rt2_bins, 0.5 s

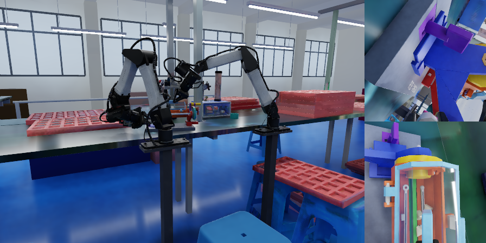R 317 129 168, 54 37 -75, 84 -27 48, 8. L 288 295 65, 38 -86 -35, 49 -14 86, 18. Camera -882 649 288, 89 -42 -18, -43 -90 0

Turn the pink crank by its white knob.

0 128 128 128 128 128 128 255 128 128 128 128 128 128 220
